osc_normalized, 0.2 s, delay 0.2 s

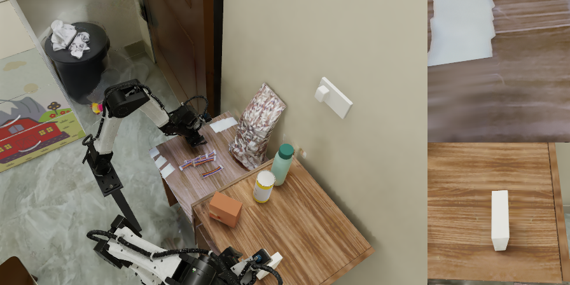R 220 -416 401, 71 3 -70, 4 -100 0, 94. L 439 225 37, 61 -7 -79, -12 -99 0, 78. Camera 46 -520 1285, 28 46 -84, 85 -52 0

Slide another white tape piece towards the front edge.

[0.000, 0.000, 0.000, 0.000, 0.000, 0.000, -1.00, 0.033, 0.011, -0.021, 0.005, 0.008, 0.001, -0.67]
